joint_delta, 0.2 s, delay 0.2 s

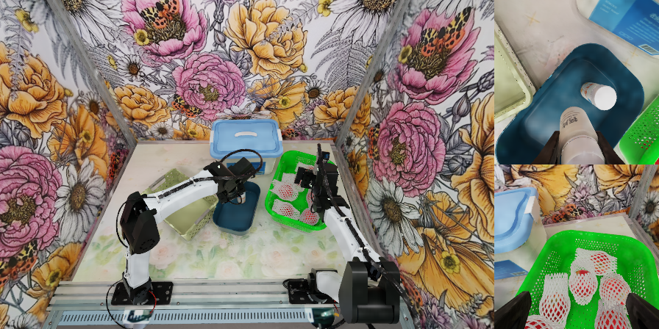R joints -1 68 44 -3 2 10, 385 -313 205, 89 -4 -45, -11 -99 -13, 92. L joints -50 114 103 -63 -19 -74, 325 1 144, 42 0 -91, 41 -89 19, 32. Camera -142 -55 879, 64 -1 -77, -1 -100 1

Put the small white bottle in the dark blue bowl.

L476526436546523562495
